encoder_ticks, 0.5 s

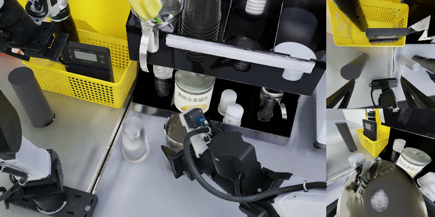R joints 64 68 14 30 13 3, 178 14 119, 59 71 -38, 78 -63 4, 91. L joints 24 74 82 -88 11 22, 218 332 240, 24 -11 -97, 0 -99 11, 92. Camera -212 -52 770, 57 16 -81, 28 -96 0
2778,2817,2206,2394,2198,2085,91,2319,2892,2981,1048,2178,2301,92

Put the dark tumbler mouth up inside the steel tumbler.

2854,2479,2178,2083,2269,2119,92,2352,2896,2980,1048,2159,2297,92
